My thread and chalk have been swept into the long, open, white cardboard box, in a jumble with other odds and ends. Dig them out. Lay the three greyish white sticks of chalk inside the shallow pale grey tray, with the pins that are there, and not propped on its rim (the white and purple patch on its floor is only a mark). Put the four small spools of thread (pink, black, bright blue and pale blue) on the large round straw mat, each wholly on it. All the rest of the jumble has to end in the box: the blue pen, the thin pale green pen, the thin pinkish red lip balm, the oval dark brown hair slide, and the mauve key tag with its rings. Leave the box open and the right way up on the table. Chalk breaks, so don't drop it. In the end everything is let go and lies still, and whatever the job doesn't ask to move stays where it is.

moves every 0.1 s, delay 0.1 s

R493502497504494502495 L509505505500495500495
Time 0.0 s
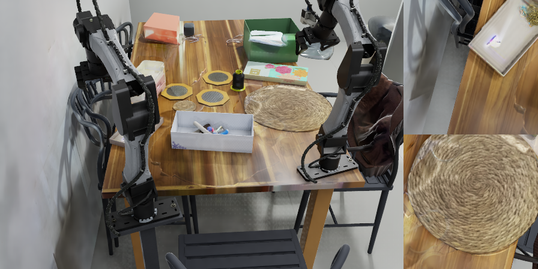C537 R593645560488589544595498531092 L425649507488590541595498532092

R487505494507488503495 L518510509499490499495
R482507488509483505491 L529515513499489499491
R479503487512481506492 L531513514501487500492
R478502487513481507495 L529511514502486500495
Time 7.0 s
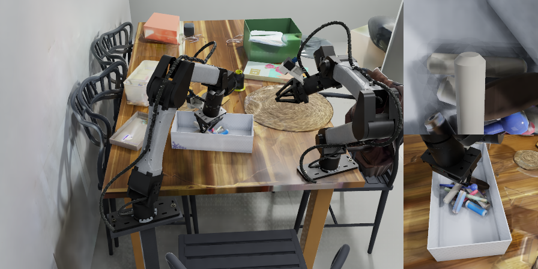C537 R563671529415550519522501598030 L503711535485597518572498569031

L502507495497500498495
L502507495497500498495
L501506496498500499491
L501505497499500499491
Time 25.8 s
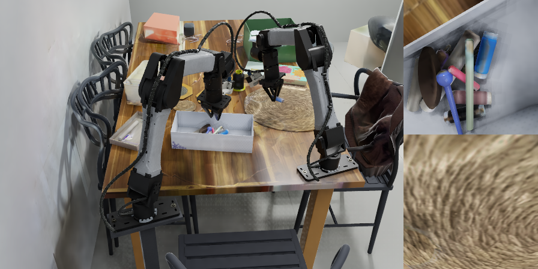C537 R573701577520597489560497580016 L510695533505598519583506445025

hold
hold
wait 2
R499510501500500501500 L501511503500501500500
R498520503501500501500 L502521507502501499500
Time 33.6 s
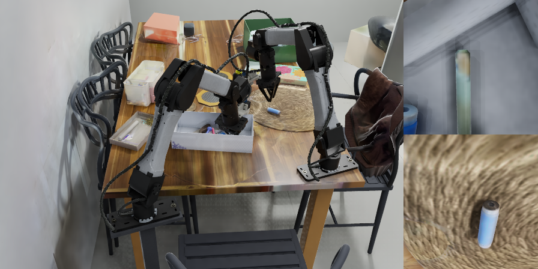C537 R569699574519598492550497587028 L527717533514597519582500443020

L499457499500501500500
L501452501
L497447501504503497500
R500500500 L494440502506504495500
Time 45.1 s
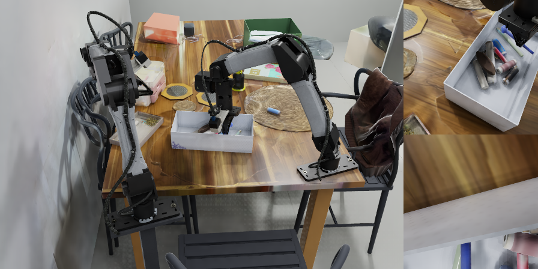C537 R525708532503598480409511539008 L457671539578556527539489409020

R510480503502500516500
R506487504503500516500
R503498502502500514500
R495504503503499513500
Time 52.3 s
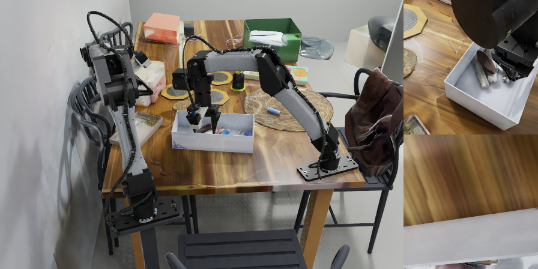C537 R502706530502597476405510529067 L457671539578556527539489409020

R499525503
R498521503
R499519503
R500517503
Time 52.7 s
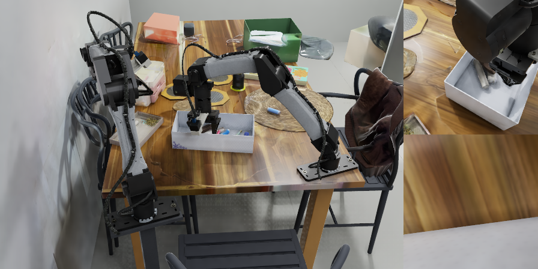C537 R502711530503597476405510528067 L457671539578556527539489409020

R499512503501499501500
R499511503
R500511503
R501513502
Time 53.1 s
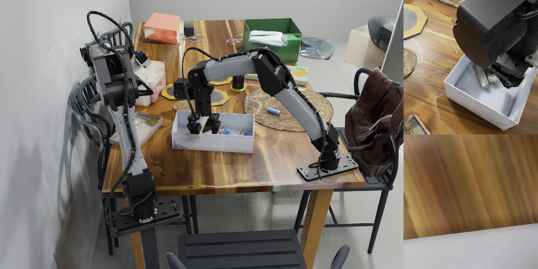C537 R502714530502597476405509528067 L457671539578556527539489409020

R502514502
R502513502
R502511502
R502509502
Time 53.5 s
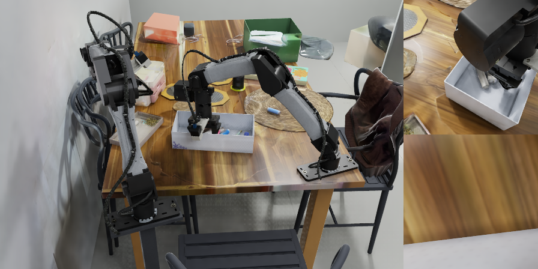C537 R503716530502597476405509528067 L457671539578556527539489409020

R501507502
R501506503
R501505502501499500495
R502505502501499500495
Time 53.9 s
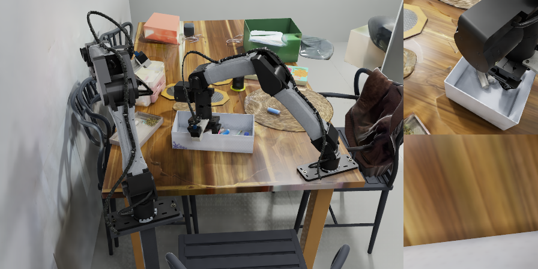C537 R502716530502597476404509528065 L457671539578556527539489409020

R502505502501499499491
R502504502501499499491
R503504501500500498491
R503504502500500498491
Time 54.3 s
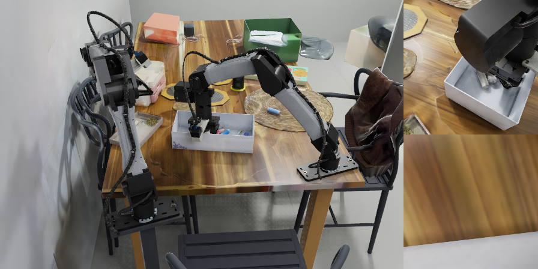C537 R502716530501597476404508527054 L457671539578556527539489409020

R503504501500500498491
R502504501500500498491
R502503500500500498495
R502503500500500499495
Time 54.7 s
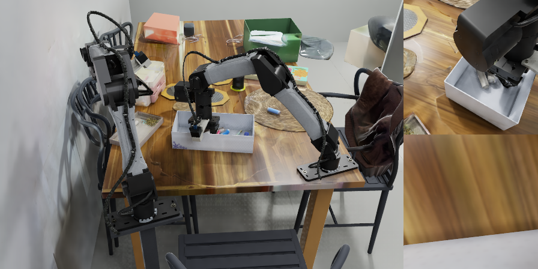C537 R502716530501597476404508528053 L457671539578556527539489409020

R502503500500500499495
R502503500500500498506
R502503500
R502503500
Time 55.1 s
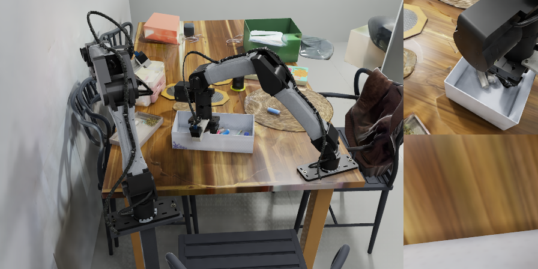C537 R502716530501597476404508528053 L457671539578556527539489409020

R502503500
R502503500
R502503500
R501503500
R501503499
R501503499
R501503500
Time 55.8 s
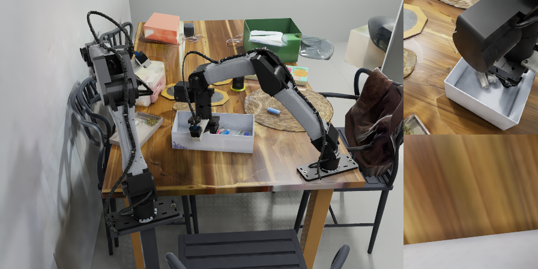C537 R502716530502597476404508528053 L457671539578556527539489409020

R501503499
R501502500
R503497499
R505491498499500497500
R504476498 L498501503500498501500
R503462498499500499500 L496503505500497502500
R500463498 L496503505500497502500
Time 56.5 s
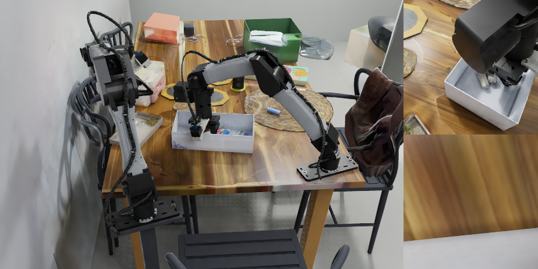C537 R504714530507597476405513527053 L457671539578556528540489409020

R496454499501500506500 L501505505499496505500
R493448500502501509500 L507507505498494508500
R489438501503501512500 L509507505497493510500
R495432505504504514500 L519505506497491514500
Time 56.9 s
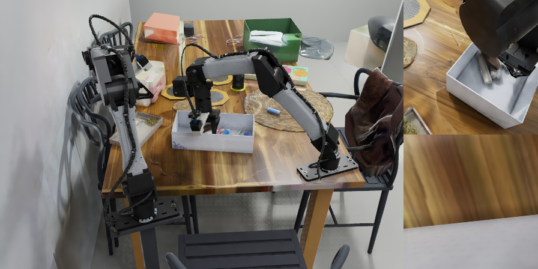C537 R503708531507597477405513527053 L459676539575560527544484412020

R503428507504507516500 L524505508496488517500
R505437506503507514500 L517503507498489515500
R516450510503511512500 L516505511497487515500
R524465512502515510500 L515508513496485516500
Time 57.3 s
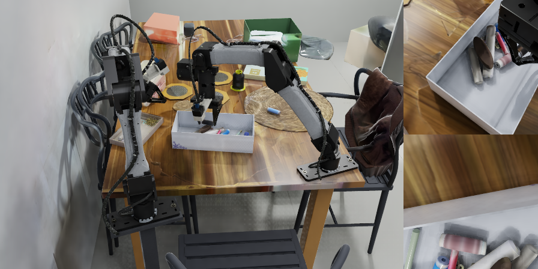C537 R506694534498598480406505533053 L468680538565571525551483416020

R522474511501514508500 L512508511497487514500
R518473517503517511500 L516506511497487515500
R516474520504518512500 L515505512497486515500
R517477516504517511500 L512503511498487514500
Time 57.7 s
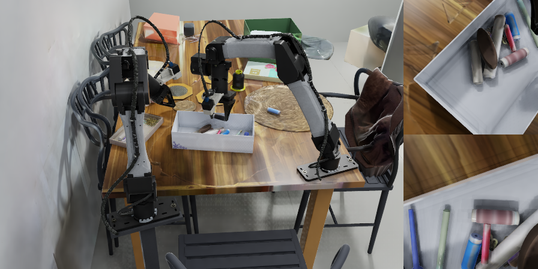C537 R520694538499598479413509549053 L476686539551583522561483423020

R518476520504518512500 L516505510497487514500
R519477521505519512500 L517507510496486515500
R516478519505517511500 L514506511497487514500
R517478520505518511500 L517508513495487514500
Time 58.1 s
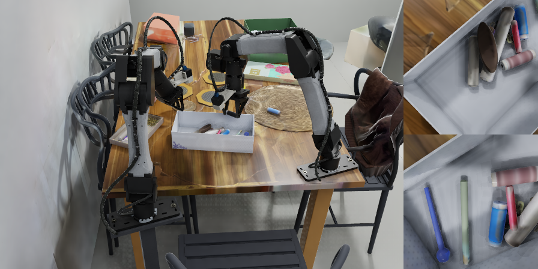C537 R530694543496598480423509563053 L483689537540590518568485428020

R519480521505519511500 L517508515494486514500
R517481518505517511500 L514506514495487513500
R519480521506518511500 L517506511494488512514
R519480522506519511500 L519505510493488513514
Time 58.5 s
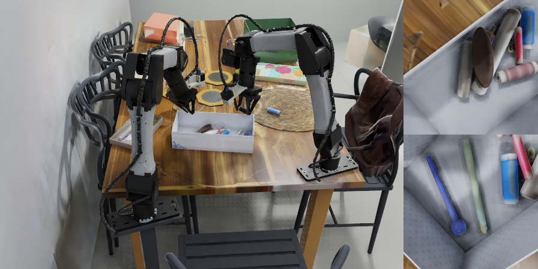C537 R541694548492598482436509576053 L490694539527595512575487435026

R515480519506516510500 L516502511495489511508
R518481521506518510500 L516502511496491510508
R520482522507518510500 L512501510496492509508
R518482519507516509500 L510499512498493507500
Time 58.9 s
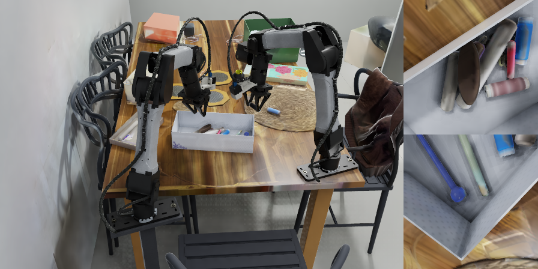C537 R551694553489598484450509586053 L498696540518598506580489441041

R519481523507517509500 L504499509500495505500
R520482524508518509500 L499498504501496504500
R517483521508516509500 L497495505502498503500
R520485523509516509500 L498495507503498502500
